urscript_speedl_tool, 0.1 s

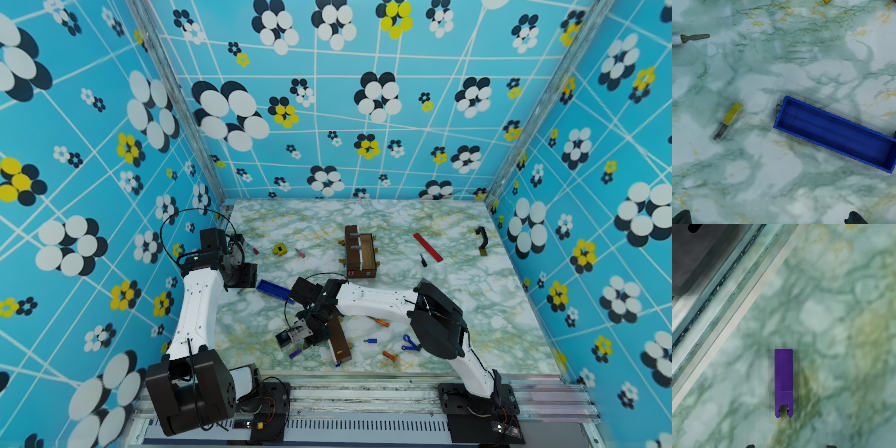R -104 834 252, -42 87 -27, -57 -1 82, 31. L -285 724 403, 2 91 40, 100 -2 -2, 74. Camera 883, -1 77 64, 100 1 0

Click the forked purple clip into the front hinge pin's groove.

speedl(in_tool([-0.003, -0.008, 0.057, 0.03, 0.00, -0.03]), a=5) # right
rq_move(169) # right
speedl(in_tool([0.002, 0.000, -0.005, 0.00, 0.00, 0.00]), a=5) # left
rq_move(48) # left
